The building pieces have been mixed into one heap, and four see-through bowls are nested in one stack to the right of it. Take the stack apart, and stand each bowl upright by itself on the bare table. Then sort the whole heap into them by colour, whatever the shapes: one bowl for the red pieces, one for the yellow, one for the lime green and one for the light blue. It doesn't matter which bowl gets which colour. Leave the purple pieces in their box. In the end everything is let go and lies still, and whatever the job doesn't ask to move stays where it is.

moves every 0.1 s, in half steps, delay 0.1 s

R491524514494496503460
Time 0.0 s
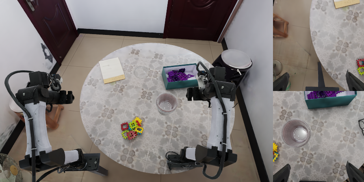C556 R578670355496589546600502504092 L402669350500588548600497505092

R483550528487492504460
R476572541482488507469
R479558532486490506486
R474554531486488506493
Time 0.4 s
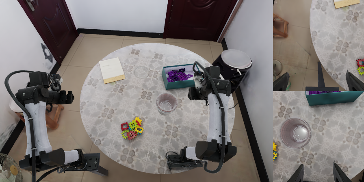C556 R577678360494592540600504506043 L402669350500588548600497505092

R471554534487486507500
R466570542483484508500
R474556528487488507500
R472552528487486507500
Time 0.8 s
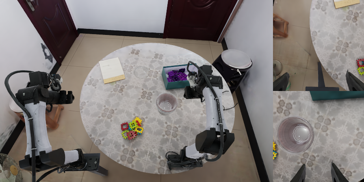C556 R573687365489595531599508511040 L402669350500588548600497505092

R470548529490486507500
R467554535490484507500
R473546527490486507500
R473534521494488506500
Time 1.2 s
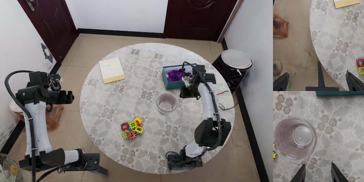C556 R570696370486596524598511515040 L402669350500588548600497505092

R476526521499490504500
R476522521500490506500
R480522517497492506500
R482520515499492504500
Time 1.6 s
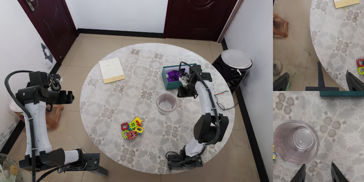C556 R568700373484596522598513518040 L402669350500588548600497505092

R482516515499492504500
R480514514500492503500
R482514515500492503500
R483510514501492504500
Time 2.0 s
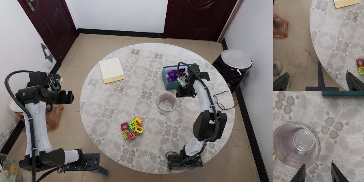C556 R567702375483596520597513519040 L402669350500588548600497505092

R486506511501494504500
R489502508503494503500
R489502508503494503500
R490502507
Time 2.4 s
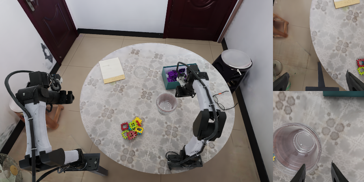C556 R566703375482596520597514520040 L402669350500588548600497505092

R489502506
R490502504
R494502503
hold
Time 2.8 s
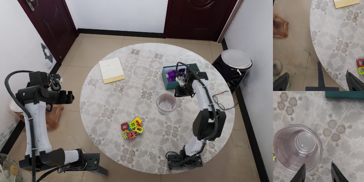C556 R565703376481596520596515522040 L402669350500588548600497505092

hold
hold
hold
R500516500
R500530500
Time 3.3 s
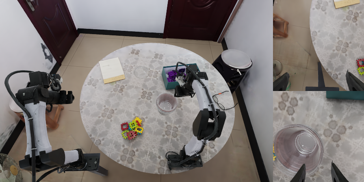C556 R565704377480596521596515523040 L402669350500588547600497505092

R501540493
R501536490
R500526492500500500500
R501520493
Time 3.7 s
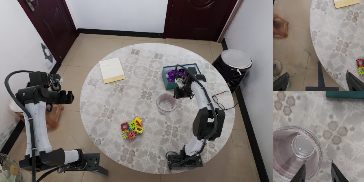C556 R565709377480596521596515523040 L402669350500588547600497505092

R500516492
R501512493
R501512493
R501510493
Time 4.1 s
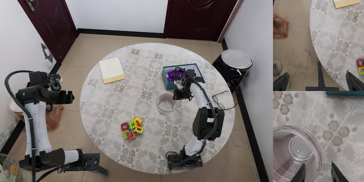C556 R565713377480596520596515523040 L402669350501588547600497505092

R501504493
R501498493
R500496494
R500496494
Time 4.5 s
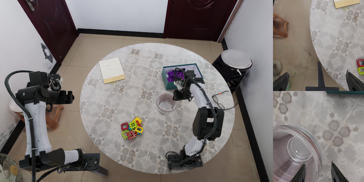C556 R565715377480596520596515523040 L402669350501588547600497505092

R501494496
R501490499
R501490499
R501490499
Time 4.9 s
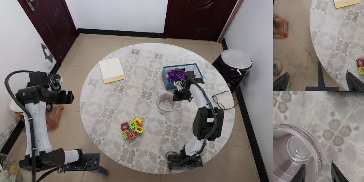C556 R565715376480596520596515523040 L402669350501588547600497505092

R501494499
hold
hold
hold
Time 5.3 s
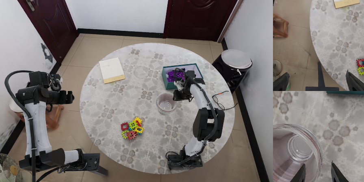C556 R565714376480596521596515523040 L402669350501588547600497505092

R500500500500500500460
R500500500500500500460
R500500500500500500485
R500500500500500500494
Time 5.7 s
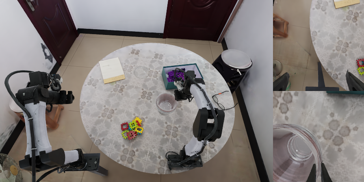C556 R565714376480596521596515523007 L402669350501588547600497505092

R500500500500500500494
R500500500500500500494
R501480510504500499494
R501460518510500499494
R501436518507500499494
R501416518506500500494
R503394511504500499494
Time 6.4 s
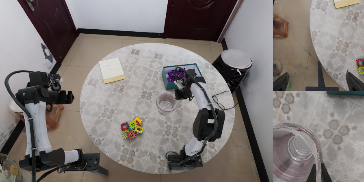C556 R565709376480596521596515523007 L402669350501588547600497505092

R501386501501500499494
R501422507
R501466518
R503502514
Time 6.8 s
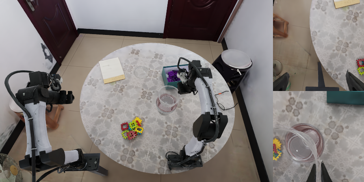C556 R565692375480595523596514523007 L402669350501588547600497505092

R503508511
R501506513
R503504511
R501504510
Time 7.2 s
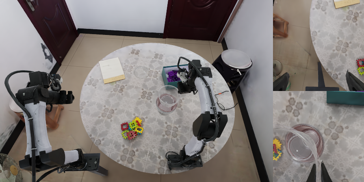C556 R565693376480595522596515523007 L402669350501588547600497505092

R501502504
hold
hold
hold
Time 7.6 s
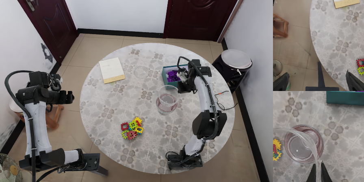C556 R565693376480596521596515523007 L402669350501588547600497505092

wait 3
R474490514
R447482526
R440480531
R435490531
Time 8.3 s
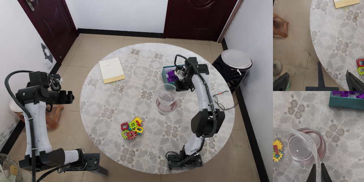C556 R560691379481596521596514526007 L402669350501588547600497505092

R435496533499508501494
R440502531499508501494
R440510534499508501494
R439514538501508501494
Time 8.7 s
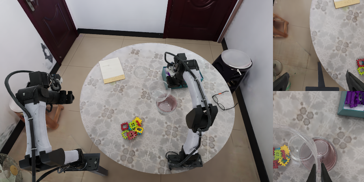C556 R548690385480596522595514527007 L402669350501588547600497505092

R440516539501508501494
R439528538501508501494
R439538538501508501494
R449540531500508500494
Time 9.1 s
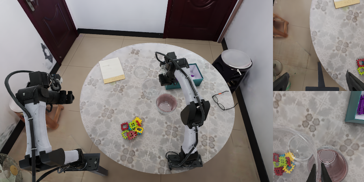C556 R538693390480595522595514526007 L402669350501588547600497505092

R459554521496506499494
R467564515496506499494
R470580507492506497494
R482574496487506496494
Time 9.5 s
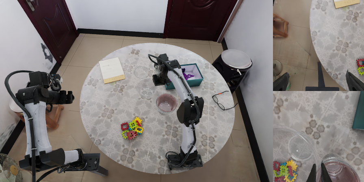C556 R530700395480595524596514526007 L402669350501588547600497505092

R484582496489506497494
R486584500493506499494
R487584496493504499494
R490578490492502497494
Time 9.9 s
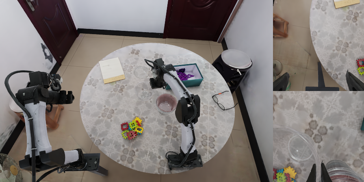C556 R527711396480595522596514524007 L402669350501588547600497505092

R494570489492502497494
R499564487493504499494
R500556489494504497494
R502548487494504497494
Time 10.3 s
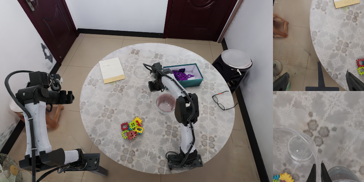C556 R526719396480596521596514524007 L402669350501588547600497505092

R500540489494502497494
R500540489494502497494
R500540489494502497494
R499538493496502499494
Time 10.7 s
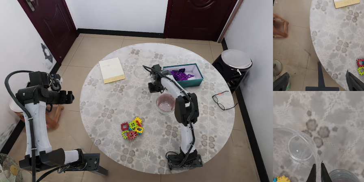C556 R525722396481596522596514524007 L402669350501588547600497505092

R499534496
R499530496
R501526493
R501522493
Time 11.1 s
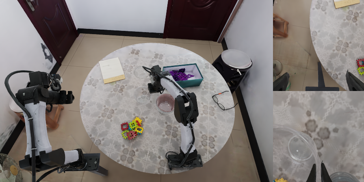C556 R525725397481596521596514524006 L402669350501588547600497505092

R500520494
R500520494
R500518494
R501518490
